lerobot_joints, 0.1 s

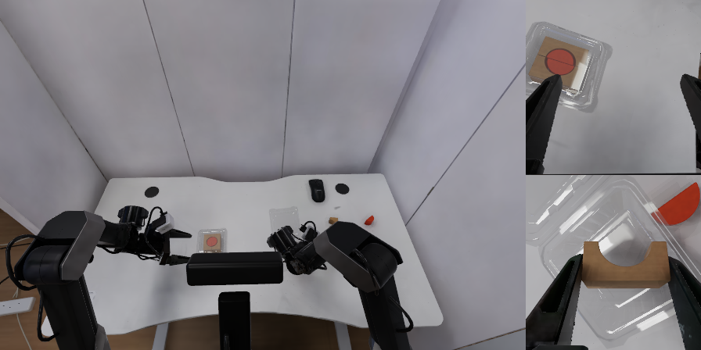R joints 40 121 -51 -9 -28 69, 342 -139 46, 53 -8 -85, -53 -81 -26, 60. L joints 1 112 -50 4 -59 56, 324 190 133, 16 -85 -50, -92 -31 23, 88. Camera -46 -36 891, 66 0 -75, 0 -100 0
{"right_j1.pos": 39.6, "right_j2.pos": 120.7, "right_j3.pos": -51.3, "right_j4.pos": -8.7, "right_j5.pos": -28.2, "right_j6.pos": 69.4, "right_grip.pos": 65, "left_j1.pos": 0.7, "left_j2.pos": 112.1, "left_j3.pos": -49.7, "left_j4.pos": 4.4, "left_j5.pos": -58.7, "left_j6.pos": 55.5, "left_grip.pos": 95}

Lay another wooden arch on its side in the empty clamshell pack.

{"right_j1.pos": 36.0, "right_j2.pos": 119.3, "right_j3.pos": -58.4, "right_j4.pos": 1.1, "right_j5.pos": -23.1, "right_j6.pos": 75.9, "right_grip.pos": 58, "left_j1.pos": 0.7, "left_j2.pos": 112.1, "left_j3.pos": -49.7, "left_j4.pos": 4.4, "left_j5.pos": -58.7, "left_j6.pos": 55.5, "left_grip.pos": 96}
